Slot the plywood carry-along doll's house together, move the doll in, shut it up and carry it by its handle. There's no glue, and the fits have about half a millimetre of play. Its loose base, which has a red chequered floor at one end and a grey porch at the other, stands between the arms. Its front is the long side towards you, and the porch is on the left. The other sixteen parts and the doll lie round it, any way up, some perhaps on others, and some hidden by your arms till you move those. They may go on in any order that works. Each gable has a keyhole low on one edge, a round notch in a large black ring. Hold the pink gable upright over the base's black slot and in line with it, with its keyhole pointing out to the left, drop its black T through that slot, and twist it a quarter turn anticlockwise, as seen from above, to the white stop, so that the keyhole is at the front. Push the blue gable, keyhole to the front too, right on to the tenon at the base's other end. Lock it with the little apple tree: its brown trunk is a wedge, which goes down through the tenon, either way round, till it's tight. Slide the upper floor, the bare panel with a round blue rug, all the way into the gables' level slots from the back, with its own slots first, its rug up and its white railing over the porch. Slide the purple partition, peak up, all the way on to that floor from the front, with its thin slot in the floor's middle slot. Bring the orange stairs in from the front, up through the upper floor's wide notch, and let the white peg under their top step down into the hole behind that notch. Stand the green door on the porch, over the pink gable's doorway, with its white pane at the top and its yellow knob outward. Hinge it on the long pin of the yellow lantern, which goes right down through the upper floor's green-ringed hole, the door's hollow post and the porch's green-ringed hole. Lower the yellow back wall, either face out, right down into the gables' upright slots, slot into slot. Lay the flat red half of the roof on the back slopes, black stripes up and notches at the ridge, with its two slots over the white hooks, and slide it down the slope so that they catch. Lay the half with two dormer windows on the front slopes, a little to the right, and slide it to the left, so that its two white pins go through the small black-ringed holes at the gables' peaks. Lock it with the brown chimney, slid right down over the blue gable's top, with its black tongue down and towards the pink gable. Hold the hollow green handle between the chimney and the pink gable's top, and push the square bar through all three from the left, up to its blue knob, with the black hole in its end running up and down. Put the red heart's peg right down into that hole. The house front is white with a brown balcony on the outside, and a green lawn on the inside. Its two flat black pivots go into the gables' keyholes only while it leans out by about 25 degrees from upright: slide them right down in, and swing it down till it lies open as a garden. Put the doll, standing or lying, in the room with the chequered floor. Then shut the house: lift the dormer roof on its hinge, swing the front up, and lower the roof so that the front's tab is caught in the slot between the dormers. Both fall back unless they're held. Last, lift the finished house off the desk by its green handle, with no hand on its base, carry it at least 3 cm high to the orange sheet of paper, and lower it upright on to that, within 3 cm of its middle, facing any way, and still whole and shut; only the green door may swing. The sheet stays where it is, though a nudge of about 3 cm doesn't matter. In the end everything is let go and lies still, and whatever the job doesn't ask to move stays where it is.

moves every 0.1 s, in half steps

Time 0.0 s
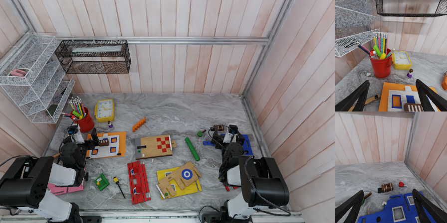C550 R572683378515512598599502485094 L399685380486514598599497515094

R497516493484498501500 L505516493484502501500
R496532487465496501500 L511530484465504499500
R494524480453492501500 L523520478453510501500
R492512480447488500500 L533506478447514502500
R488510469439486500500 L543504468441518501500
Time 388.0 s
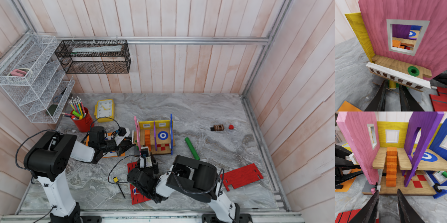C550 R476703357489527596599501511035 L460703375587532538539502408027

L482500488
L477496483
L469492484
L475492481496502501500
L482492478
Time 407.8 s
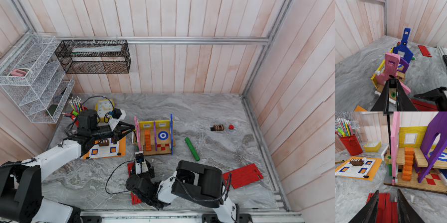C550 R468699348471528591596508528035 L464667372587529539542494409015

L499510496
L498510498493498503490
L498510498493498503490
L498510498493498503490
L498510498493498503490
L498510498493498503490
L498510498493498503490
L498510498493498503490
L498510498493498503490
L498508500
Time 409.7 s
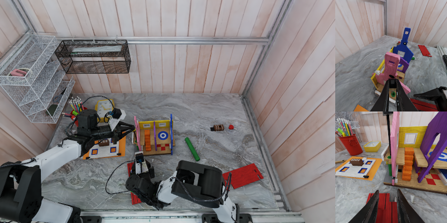C550 R468699348471528591596508528035 L463667372587530539542494410015

L500506498
L500506500
L498508502
L498508500
L498510498
L499508494
L502508492
L500510490
L500510488
L500510488
L503510486
L498510489
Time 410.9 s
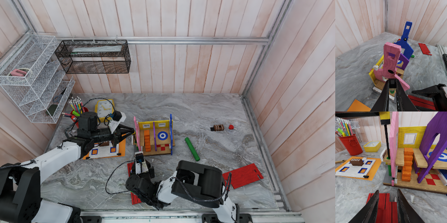C550 R468699348471528591596508528035 L462672370586534539544490411015

L498488500507502497490
L501474506511504494490
L503474507511504494490
L504474509511504494490
L504474511511504494490
L504474513511504494490
L503474515511504494490
L503474517511504494490
L502474519511504494490
L505472515511504494490
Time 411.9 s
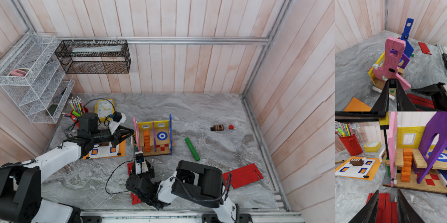C550 R468699348471528591596508528035 L462673370586535538544489411015

L506472513513504494490
L508472510513504494490
L511472508513504494490
L509472508513504494490
L509472508513504494490
L506472509513504494490
L506472509513504494490
L506472509513504494490
L506474509513504494490
L508474510513504494490
L506474509513504494490
L507474507513504496490
L504474509513502496490
L505476507511502496490
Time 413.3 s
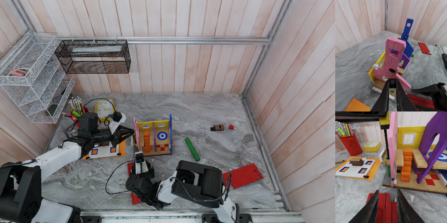C550 R468699348471528591596508528035 L462672370586534538544489411015

L505476507511502496490
L505476507511502496490
L505478505511502496490
L503480505509502498490
L504482503507502497490
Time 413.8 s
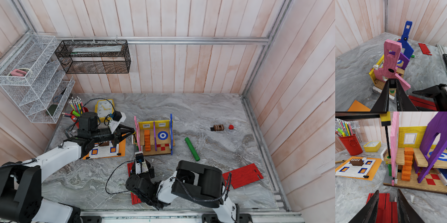C550 R468699348471528591596508528035 L463671371586533539543491410015

L502486502
L502488502
L502490502
L502490500
L500494500
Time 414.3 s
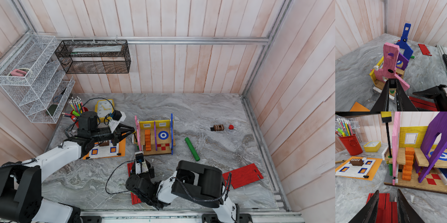C550 R468699348471528591596508528035 L463670371587531539543492410015

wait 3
L500500498504500501490
L502502500506500501490
L500504498510500500490
L501508494514498501490
L500518490512498502490
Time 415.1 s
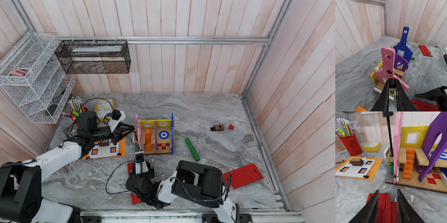C550 R468699348471528591596508528035 L463668371588528540542497409015

L499530484507498504490
L497534483503498505490
L499534484501498506490
L499532485497498505490
L498534487495498507490
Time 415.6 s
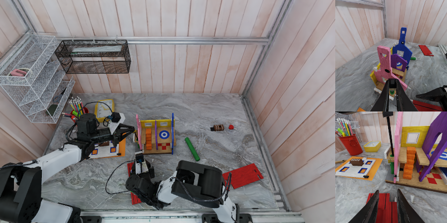C550 R468699348471528591596508528035 L463668371588525540542501409015

L496534489495496507490
L496534489493496507490
L496534489493496507490
L496532491493496507490
L497528493491496504490
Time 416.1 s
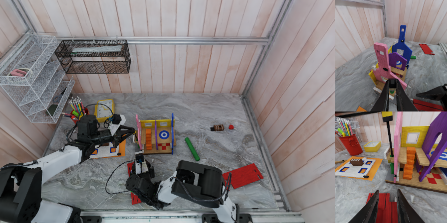C550 R468699348471528591596508528035 L464670370588526541542503409015

L497520495491498502490
L497516495491498502490
L497514495492498500490
L497514495492498500490
L497512495492498500490
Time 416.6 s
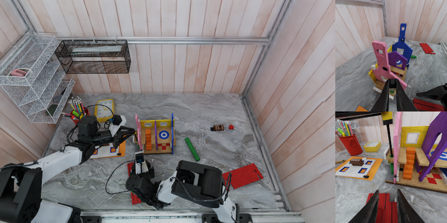C550 R468699348471528591596508528035 L464671369587527541542503409015

L496512497494500501490
L496510497494500501490
L496510497494500501490
L498508498
L500504498
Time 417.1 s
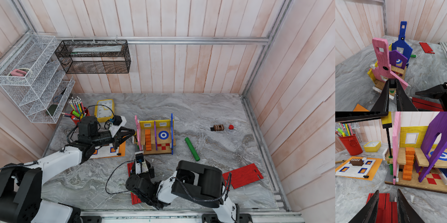C550 R468699348471528591596508528035 L463672369587528541542501409015

hold
hold
hold
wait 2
L504504503499500504509
L504512503496498511500
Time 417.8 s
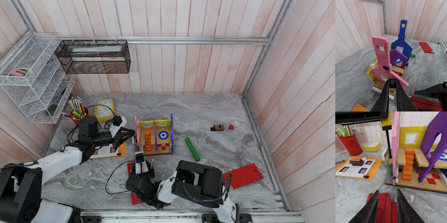C550 R468699348471528591596508528035 L463673369587529541542500409016

L505512507498498512500
L506510509502498511500
L506516509505498507500
L506520511505498505500
L504520511505498503500
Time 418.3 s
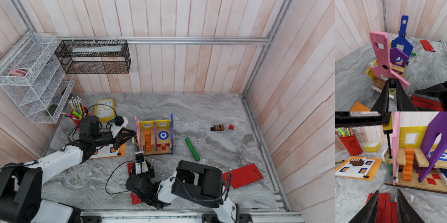C550 R468699348471528591596508528035 L464674369585533540543500410016

L504524509503498505500
L503520507
L503522507
L501526504503500505500
L501526504
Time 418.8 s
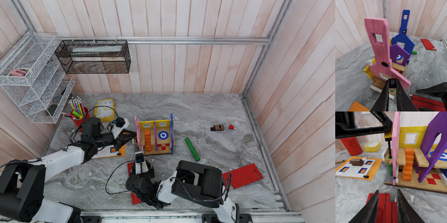C550 R468699348471528591596508528035 L464677369585533540543500410016

L501520504
L501514504
L501512504
L501512504
L501512504
L501510504
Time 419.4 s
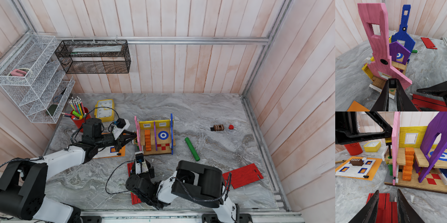C550 R468699348471528591596508528035 L464679369585535540543500410016

L501504504
L501496504
L499494504
L499492504
L499492504
L499492504
L499492504
L499492504
L501492504
L501492504
L501498504
L501504504
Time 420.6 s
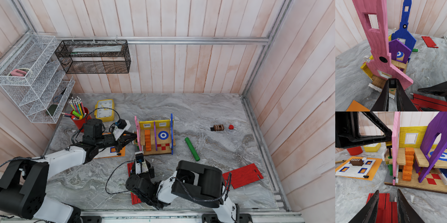C550 R468699348471528591596508528035 L464680369585535540543501410016

L502510502
L500516502
L500514500
L500514500498500500500
L500514498
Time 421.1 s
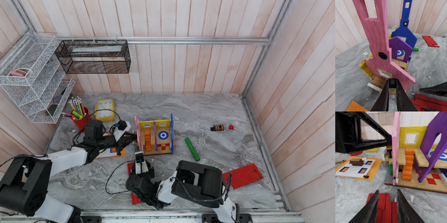C550 R468699348471528591596508528035 L464682369585535540543501410016

L498518498
L498514498
L500510498
L501506496
L501506496
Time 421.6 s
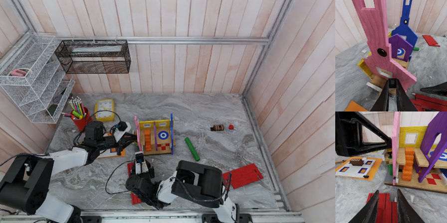C550 R468699348471528591596508528035 L464684369585535540543501410016

L500506498
L500506498
L500506498
L500504498
L500502498
L500502498
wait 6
L500504498
L500508498
L500510500
L500512500
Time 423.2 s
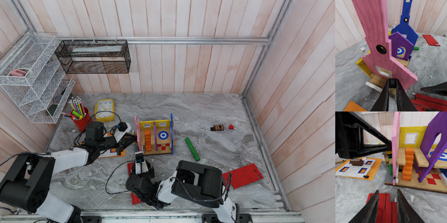C550 R468699348471528591596508528035 L464685369585535540543501410016

L500512500
L500512498
L500512498
L500514498
L500514498
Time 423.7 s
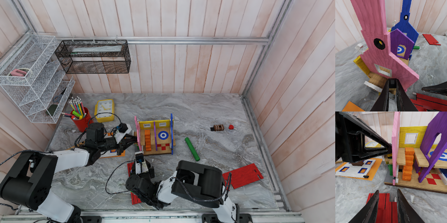C550 R468699348471528591596508528035 L465687369585534540542501409016

L498512500
L498508500
L498508500
L498508498
L498508498
L498508498
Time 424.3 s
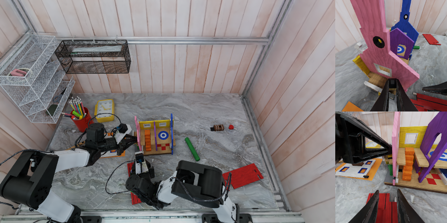C550 R468699348471528591596508528035 L465687369585534540542502409016

L498508498
L498508500
L498508500
L498508498
L498508498
L498508498
L500502500498500500514
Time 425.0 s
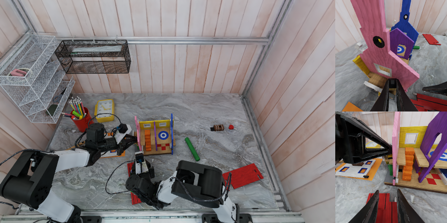C550 R468699348471528591596508528035 L465687369585534540542502409016

L500496500500500498509
L500498500
hold
hold
hold
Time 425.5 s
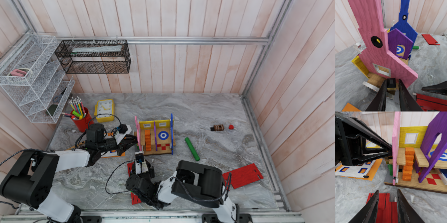C550 R468699348471528591596508528035 L465687369586533540541502409025

hold
hold
R517502485491498492500 L485496491498500502500
R534504470483496484500 L471494482496502501500
R563506468474494478492 L465490481498502502500
R580504469465492481492 L463484482500500502500
